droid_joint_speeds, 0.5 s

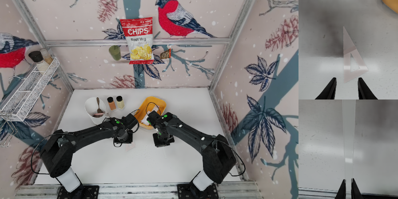R joints 39 89 69 -68 1 30, 213 -136 100, 1 0 -100, 17 -99 1, 10. L joints -45 99 68 -49 -8 -46, 262 78 64, 22 -2 -98, 1 -100 3, 34. Camera -130 -65 892, 65 0 -76, -1 -100 -1

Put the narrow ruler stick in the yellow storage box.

[0.01, 0.00, 0.00, 0.00, 0.00, 0.00, 1.00, 0.00, 0.00, 0.00, 0.00, 0.00, 0.00, 0.61]
